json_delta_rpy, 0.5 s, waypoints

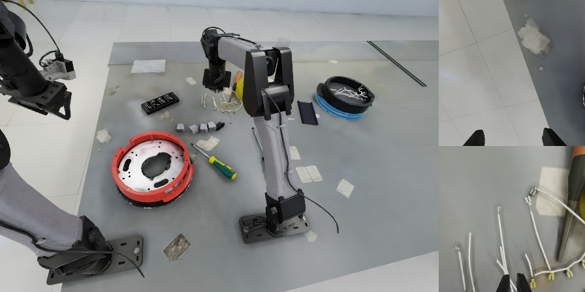R 540 -156 59, 35 -14 -92, -29 -96 4, 8. L 337 321 172, 12 8 -99, -34 -93 -12, 51. Camera -80 1 555, 55 -18 -81, -19 -98 9

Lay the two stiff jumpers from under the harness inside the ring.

{"right": {"position": {"x": 1.6, "y": -0.2, "z": -17.7}, "rotation": {"roll": 2.2, "pitch": 0.9, "yaw": -0.9}, "grip": 0.09}, "left": {"position": {"x": 43.7, "y": -2.2, "z": -11.6}, "rotation": {"roll": -8.2, "pitch": -2.0, "yaw": -10.2}}}
